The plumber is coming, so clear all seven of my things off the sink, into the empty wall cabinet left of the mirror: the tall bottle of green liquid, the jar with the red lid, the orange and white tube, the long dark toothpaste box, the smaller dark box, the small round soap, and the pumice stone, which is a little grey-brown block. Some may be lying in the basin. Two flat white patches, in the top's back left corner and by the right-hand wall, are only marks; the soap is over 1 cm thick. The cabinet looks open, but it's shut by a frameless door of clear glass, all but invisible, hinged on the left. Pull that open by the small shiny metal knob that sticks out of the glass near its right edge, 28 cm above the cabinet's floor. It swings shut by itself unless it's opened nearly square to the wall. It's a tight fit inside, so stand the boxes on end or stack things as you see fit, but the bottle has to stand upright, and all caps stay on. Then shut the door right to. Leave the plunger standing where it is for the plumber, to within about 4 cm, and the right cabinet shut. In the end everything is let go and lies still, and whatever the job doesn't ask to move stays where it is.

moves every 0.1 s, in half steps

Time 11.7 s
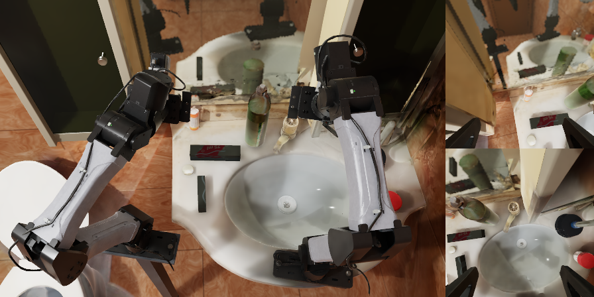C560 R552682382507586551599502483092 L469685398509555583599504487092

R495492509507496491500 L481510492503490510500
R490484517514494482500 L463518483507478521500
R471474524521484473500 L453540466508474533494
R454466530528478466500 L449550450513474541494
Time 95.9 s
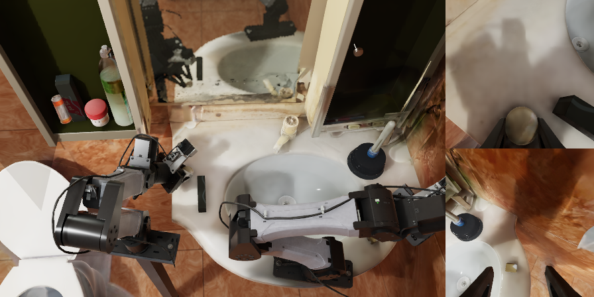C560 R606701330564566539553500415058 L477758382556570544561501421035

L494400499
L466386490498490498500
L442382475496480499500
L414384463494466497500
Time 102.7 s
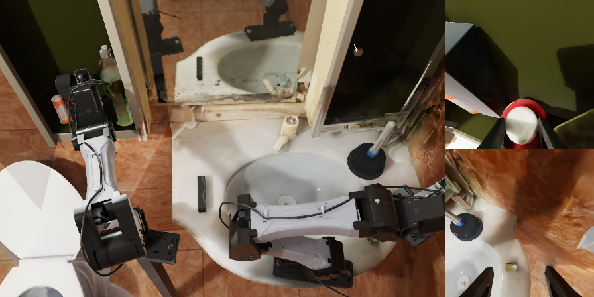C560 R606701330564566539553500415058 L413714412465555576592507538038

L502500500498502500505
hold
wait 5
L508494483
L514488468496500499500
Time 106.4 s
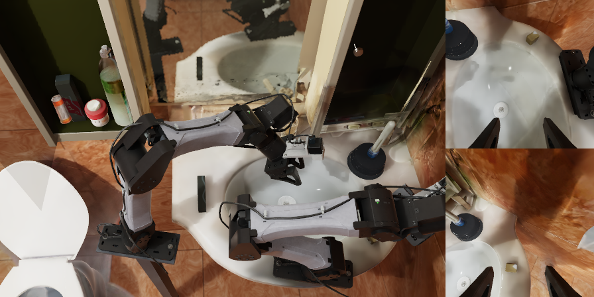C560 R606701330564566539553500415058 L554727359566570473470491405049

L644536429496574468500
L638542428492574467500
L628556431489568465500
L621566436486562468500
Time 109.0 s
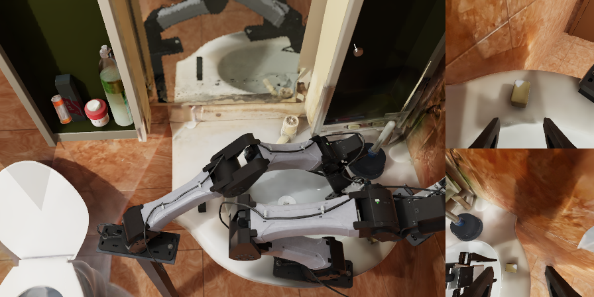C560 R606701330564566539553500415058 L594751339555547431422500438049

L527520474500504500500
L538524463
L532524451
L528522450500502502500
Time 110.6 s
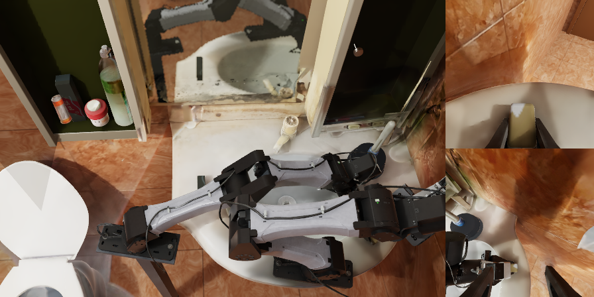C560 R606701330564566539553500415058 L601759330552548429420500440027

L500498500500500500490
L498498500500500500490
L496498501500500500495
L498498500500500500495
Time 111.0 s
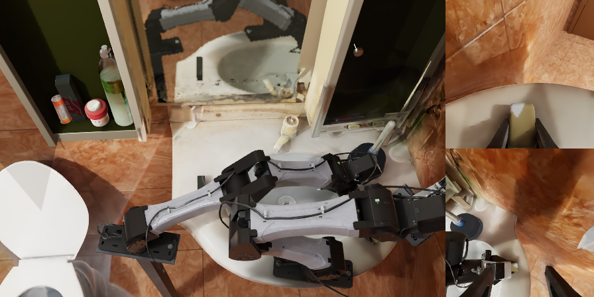C560 R606701330564566539553500415058 L602759330553548430420500440026

L496500501500500500495
L496500501500500502505
L494500501
L494500501
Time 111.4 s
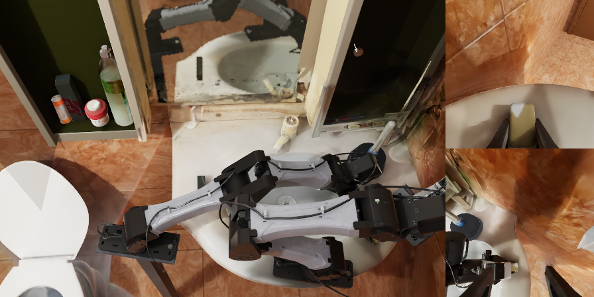C560 R606701330564566539553500415058 L602758329553547429420501441026

L494500501
L494484501
L492466499499500506500
L494442501501500504500
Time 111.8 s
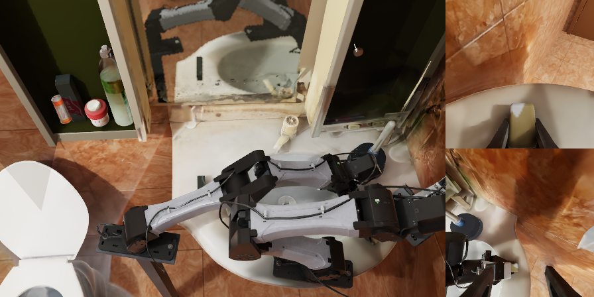C560 R606701330564566539553500415058 L601758329552548429420500440026

L496416501500502500500
L492412515502500498500
L488406530501500494500
L469404556501492496500
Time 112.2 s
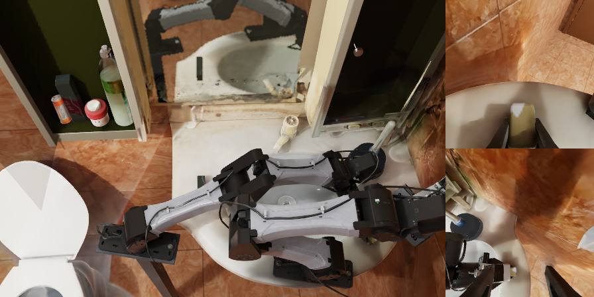C560 R606701330564566539553500415058 L598756329549551429420493440026

L454402579502484502500
L424394597503470510500
L410386600506462513500
L389380579508456515500
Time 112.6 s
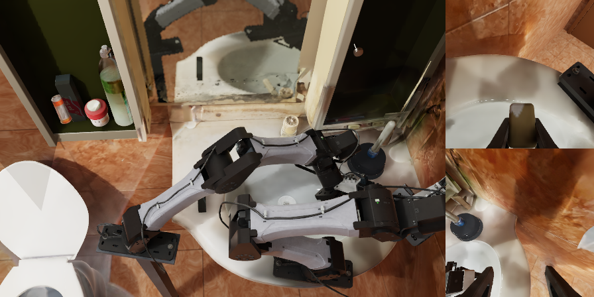C560 R606701330564566539553500415058 L582747342551558437432483429026

L387370563510454513500
L380378558509450509500
L383388566509448505500
L379406576506446503500
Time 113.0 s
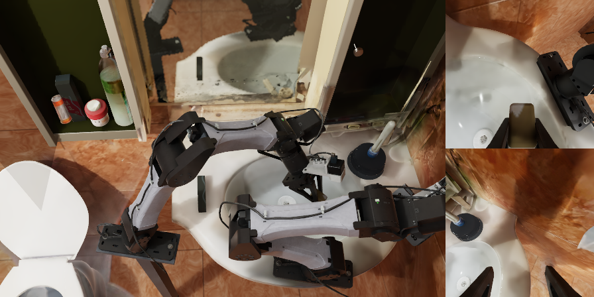C560 R606701330564566539553500415058 L559733349557567452453478415026

L378418584506444503500
L373424579506442503500
L368426572506444503500
L361430562506442501500
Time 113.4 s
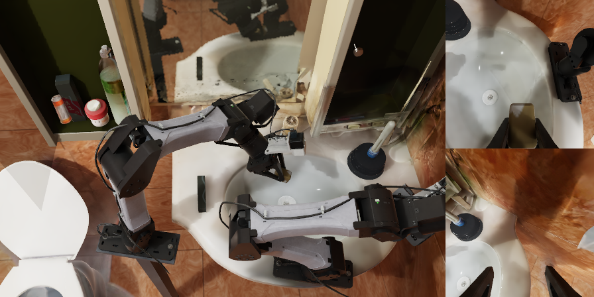C560 R606701330564566539553500415058 L537723361565571472481480404026

L354438559504442503500
L347448552502440504500
L347452546502440504500
L344458538502440504500
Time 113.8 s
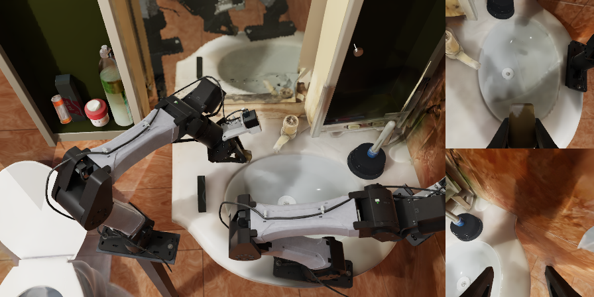C560 R606701330564566539553500415058 L512716370569572497514483403026

L343458532504438503500
L342462529506436503500
L342466523506434503500
L345470516508434503500
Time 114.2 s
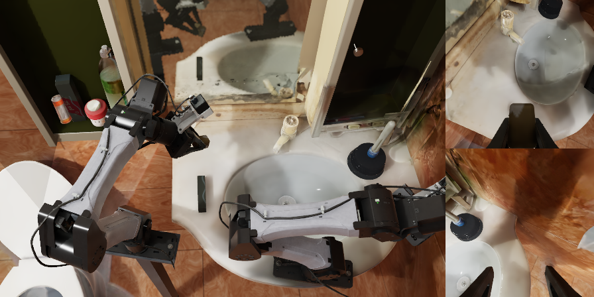C560 R606701330564566539553500415058 L486711377564572527551486415026

L350470513510436503500
L358472508513436504500
L364470506515436504500
L366466509521434505500
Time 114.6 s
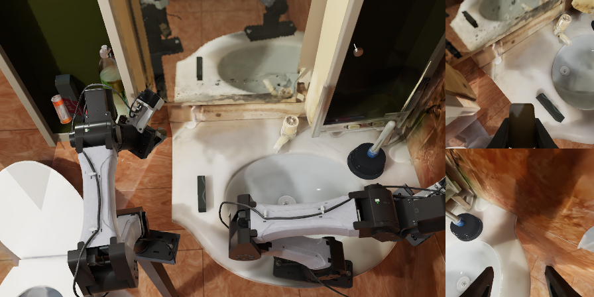C560 R606701330564566539553500415058 L459708381543572554583492444026

L367460517525432507500
L364456528530432510500
L360454538532430512500
L355452549536430515500
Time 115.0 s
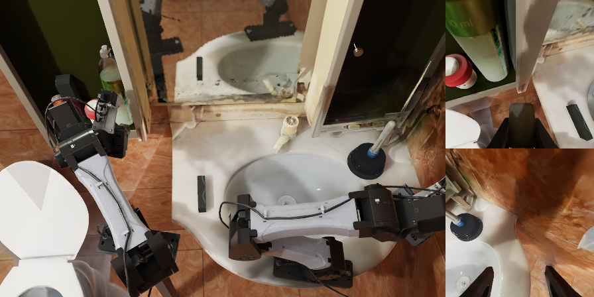C560 R606701330564566539553500415058 L440706383519569570597497477026

L350450554539428519500
L366452558537436517500
L379454562535442518500
L414458566530460514500
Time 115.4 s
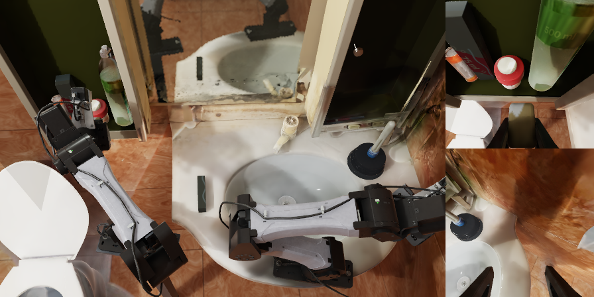C560 R606701330564566539553500415058 L420707390490562577599502512026

L440466566524474511500
L461464554519486510500
L469462538517490510500
L473456526518492512500
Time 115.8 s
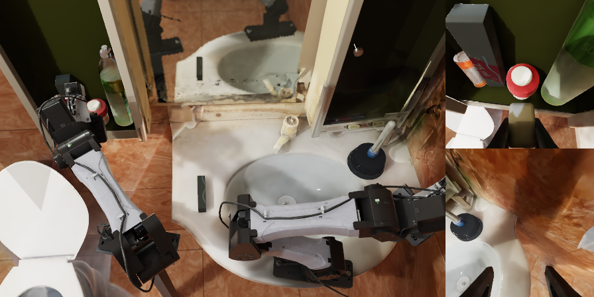C560 R606701330564566539553500415058 L416709395484562577598501519026

L480454521518494512500
L482456520518496512500
L484456520518498512500
L486460518515498510500
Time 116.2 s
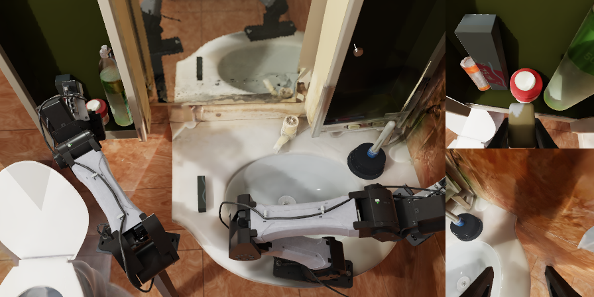C560 R606701330564566539553500415058 L415707396482560578598502520026

L490466513513500508500
L493474509509500507500
L497480506507500505500
L498484502
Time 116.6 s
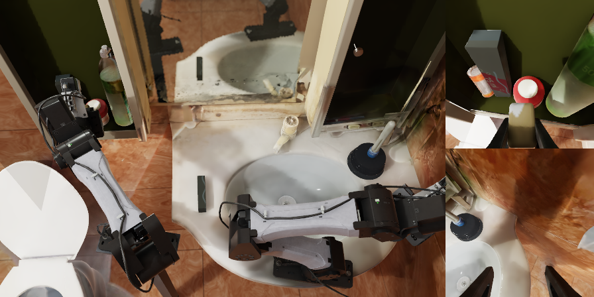C560 R606701330564566539553500415058 L413704398480556581598505521026

L500488500
L500490500
L500490500
L500492500
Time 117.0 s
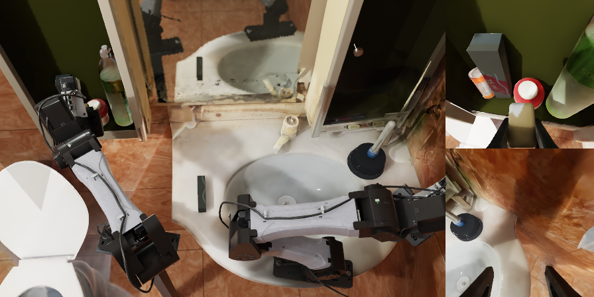C560 R606701330564566539553500415058 L413704398480555581598505521026

L500494500
hold
hold
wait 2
L494498517502496502500
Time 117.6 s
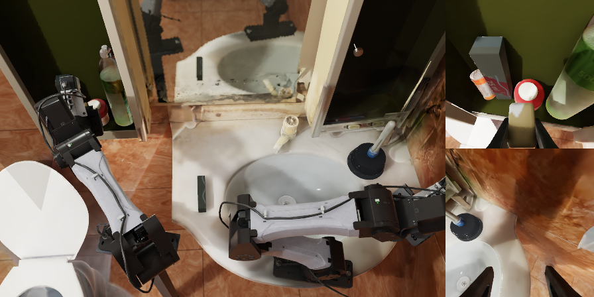C560 R606701330564566539553500415058 L413703398479554581598505521026

L487494536504492503500
L489502558504494503500
L487510570502496502500
L489518570
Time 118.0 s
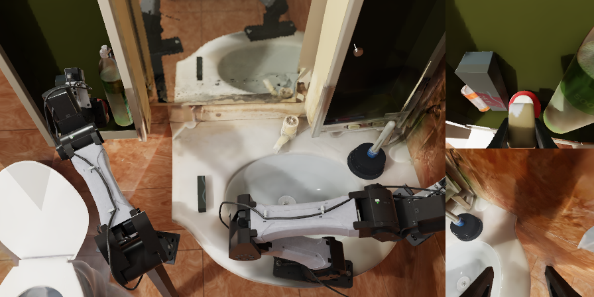C560 R606701330564566539553500415058 L414703406480553582598506520026

L490518564500498500500
L492518545
L492518531
L492522517
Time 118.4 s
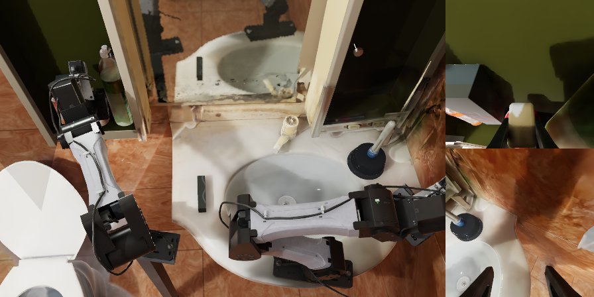C560 R606701330564566539553500415058 L414705412480554582598506520026

L493534509500498498500
L496550502494498497500
L498560496489498495500
L498556496489498495500
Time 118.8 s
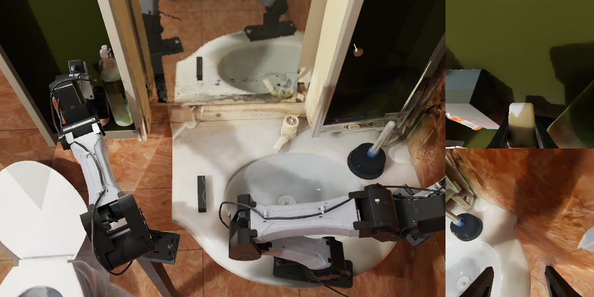C560 R606701330564566539553500415058 L414705413479551583598507520026

L498550496491498495500
L498546498491498495500
L498546498491498495500
L498546498491498495500
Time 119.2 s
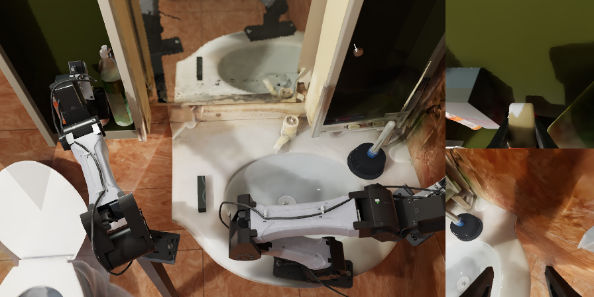C560 R606701330564566539553500415058 L414706413479551583598507521026

L498546498491498495500
L498540496491498495500
L498522498
L498504500
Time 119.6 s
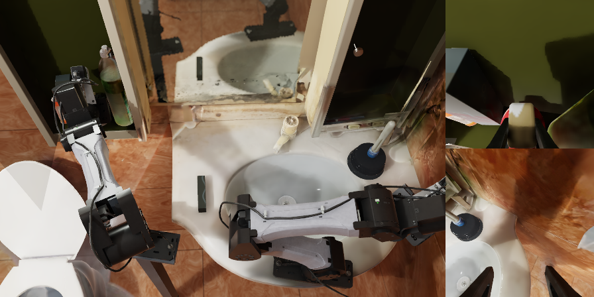C560 R606701330564566539553500415058 L414711413480555581598505521026

hold
hold
hold
L500502498498500500514
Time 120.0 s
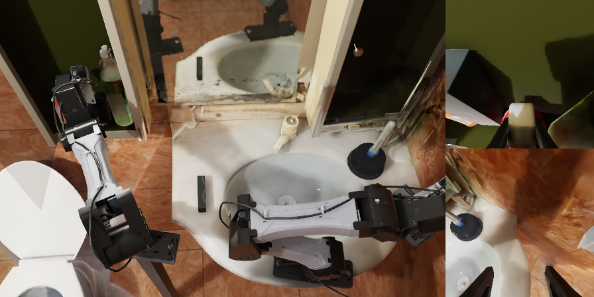C560 R606701330564566539553500415058 L414711413479554581598505521027

L500502498500500500509
L500502498500500500505
hold
hold
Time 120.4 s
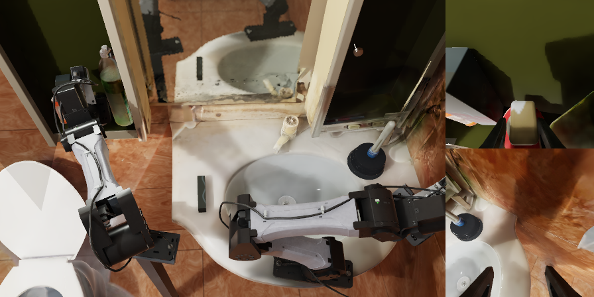C560 R606701330564566539553500415058 L414711413479555581598505521035

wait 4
L508494483498504500500
L516488468496506499500
L519474443496504499500
L522466424494502499500
L526464406487498496500
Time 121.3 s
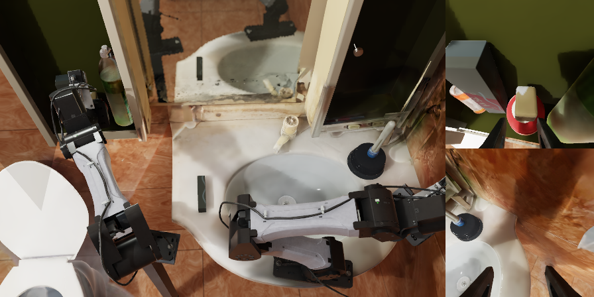C560 R606701330564566539553500415058 L414708405477554581597506524035

L533466397481494494500
L556478390470492488500
L576492383464492485500
L604520382451496478500
